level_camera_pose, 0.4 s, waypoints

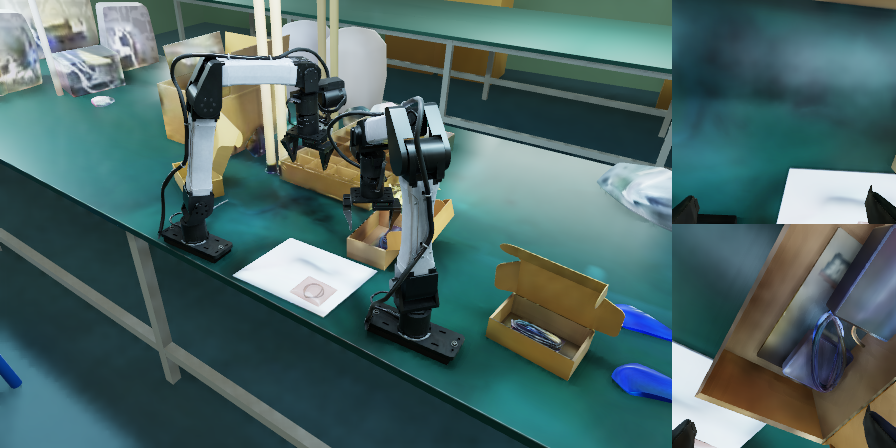R 84 691 1051, 1 100 -1, 100 -1 2, 92. L -73 609 1237, 1 100 4, 87 1 -49, 91. Camera 785, 0 55 84, 100 0 0
R521673513501600499600499502092 L482652559501600504587501451091

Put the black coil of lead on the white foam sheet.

R526673517501600499600499493092 L482652559501600504587501451092
